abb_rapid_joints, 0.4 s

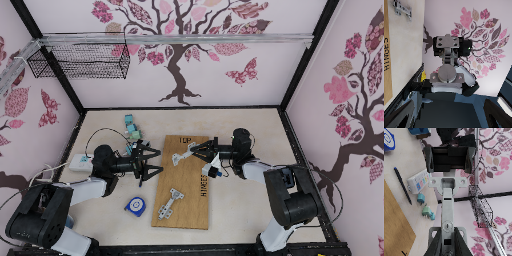R joints 13 97 45 43 -71 -89, 327 -62 201, 9 100 -5, 17 3 98, 16. L joints -14 89 32 59 71 -102, 281 69 208, 8 -100 0, 17 2 98, 90. Camera -118 -52 883, 63 0 -77, -2 -100 -1
T_ROB_R: MoveAbsJ [13.2,96.8,44.6,43.3,-71.1,-89.0], vmax, fine, tool0;
T_ROB_R: g_MoveTo 15.9;
T_ROB_L: MoveAbsJ [-14.1,89.3,32.4,59.0,71.2,-102.1], vmax, fine, tool0;
T_ROB_L: g_MoveTo 89.8;

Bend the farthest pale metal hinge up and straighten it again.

T_ROB_R: MoveAbsJ [13.2,96.9,44.2,44.8,-71.1,-88.7], vmax, fine, tool0;
T_ROB_R: g_MoveTo 0.0;
T_ROB_L: MoveAbsJ [-15.3,90.2,33.1,59.4,69.9,-102.1], vmax, fine, tool0;
